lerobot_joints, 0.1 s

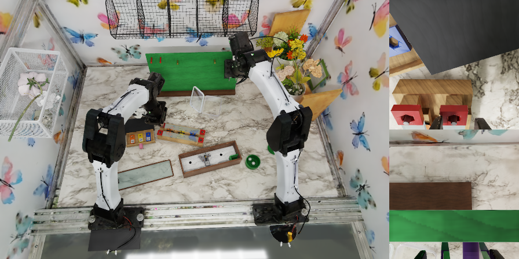R joints 15 128 128 -56 11 15, 541 -162 183, 57 0 -82, 0 -100 0, 55. L joints -19 123 97 -62 11 -97, 381 147 49, -3 -18 -98, 98 -22 1, 29. Camera -91 16 901, 45 -1 -89, -3 -100 0
{"right_j1.pos": 15.1, "right_j2.pos": 128.0, "right_j3.pos": 127.9, "right_j4.pos": -55.9, "right_j5.pos": 10.6, "right_j6.pos": 15.1, "right_grip.pos": 58, "left_j1.pos": -19.1, "left_j2.pos": 122.9, "left_j3.pos": 96.5, "left_j4.pos": -62.4, "left_j5.pos": 11.1, "left_j6.pos": -96.5, "left_grip.pos": 30}

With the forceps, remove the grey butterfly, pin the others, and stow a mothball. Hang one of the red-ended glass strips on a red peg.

{"right_j1.pos": 14.3, "right_j2.pos": 128.9, "right_j3.pos": 128.3, "right_j4.pos": -55.0, "right_j5.pos": 9.7, "right_j6.pos": 14.3, "right_grip.pos": 59, "left_j1.pos": -19.6, "left_j2.pos": 123.2, "left_j3.pos": 95.2, "left_j4.pos": -61.3, "left_j5.pos": 10.7, "left_j6.pos": -96.4, "left_grip.pos": 32}
